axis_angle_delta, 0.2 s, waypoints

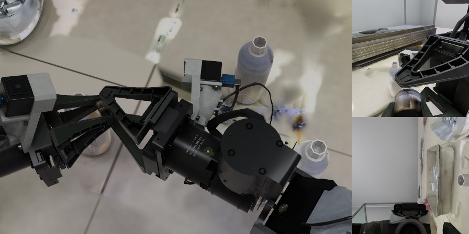R 244 73 234, 52 86 -2, -2 -2 -100, 65. L 239 87 235, 41 -91 -1, -91 -41 2, 26. Camera -4 -2 751, 42 1 -91, 1 -100 0

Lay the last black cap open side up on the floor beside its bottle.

right position: 0.0 0.0 0.0; rotation: 0.98 0.17 -0.05 0.2; gripper: 6.0
left rotation: -0.86 -0.29 0.43 0.1; gripper: 0.0
